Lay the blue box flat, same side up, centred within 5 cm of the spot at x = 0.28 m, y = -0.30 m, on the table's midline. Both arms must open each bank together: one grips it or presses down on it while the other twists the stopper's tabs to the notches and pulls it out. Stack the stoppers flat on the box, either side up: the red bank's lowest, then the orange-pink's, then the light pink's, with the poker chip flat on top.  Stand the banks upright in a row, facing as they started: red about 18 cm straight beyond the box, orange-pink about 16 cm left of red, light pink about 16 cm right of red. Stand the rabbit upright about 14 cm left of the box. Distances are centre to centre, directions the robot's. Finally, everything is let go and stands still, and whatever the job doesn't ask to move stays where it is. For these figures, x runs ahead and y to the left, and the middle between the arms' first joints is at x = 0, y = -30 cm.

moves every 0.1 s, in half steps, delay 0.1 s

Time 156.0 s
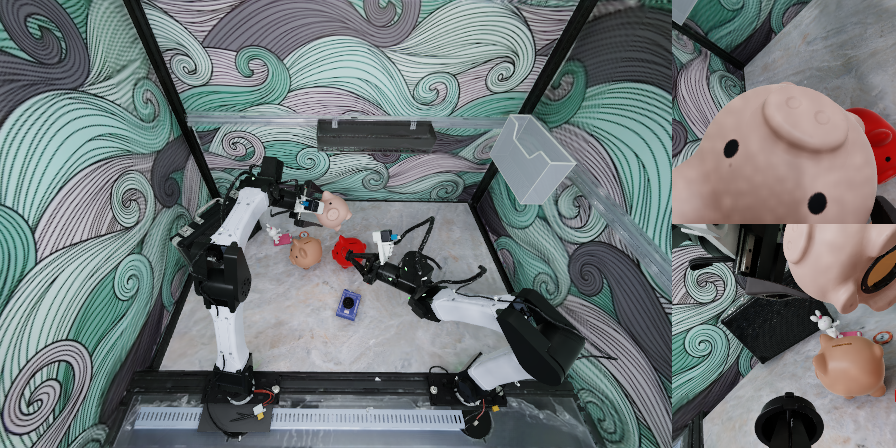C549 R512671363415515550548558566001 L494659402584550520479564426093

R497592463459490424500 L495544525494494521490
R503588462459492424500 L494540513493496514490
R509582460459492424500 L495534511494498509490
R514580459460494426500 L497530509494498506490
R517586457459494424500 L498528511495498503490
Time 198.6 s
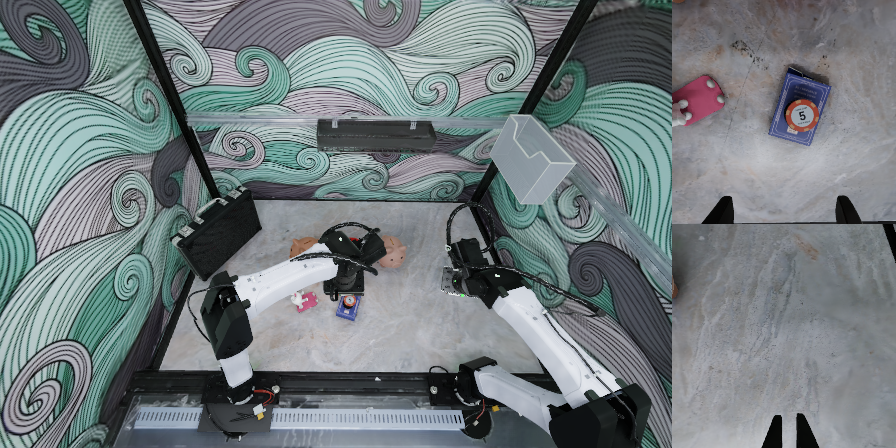C549 R590682351522584550596491474007 L508682343501598521600499500055

hold
hold
hold
hold
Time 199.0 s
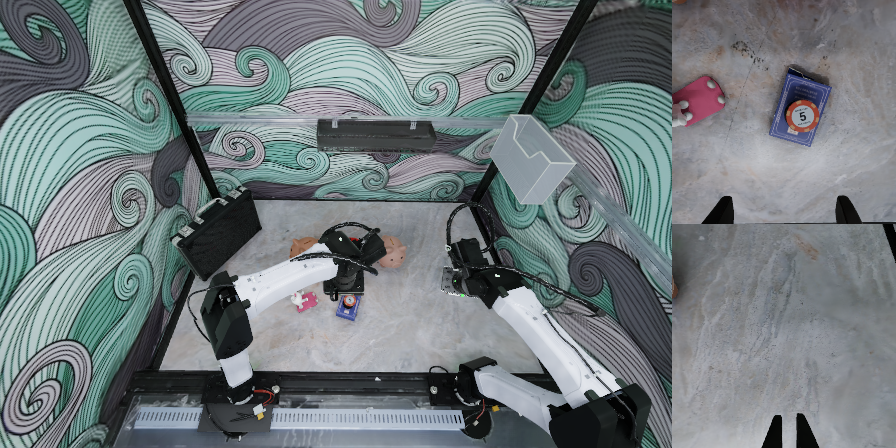C549 R590682351522584550596491474007 L508682343501598521600499500055

hold
hold
hold
hold
hold
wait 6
done
